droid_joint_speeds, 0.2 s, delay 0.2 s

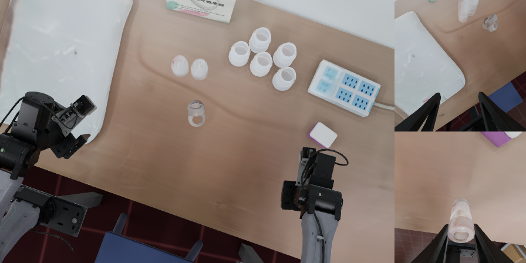R joints 5 85 60 -64 1 -8, 249 -286 84, 2 0 -100, 22 -97 1, 44. L joints -1 59 56 -62 15 28, 230 266 168, 39 -26 -89, -53 -85 1, 69. Camera 208 -39 1412, 8 3 -100, 33 -94 0

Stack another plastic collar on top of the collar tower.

[0.00, 0.00, 0.00, 0.00, 0.00, 0.00, 0.33, 0.00, 0.00, 0.00, 0.00, 0.00, 0.00, 0.24]
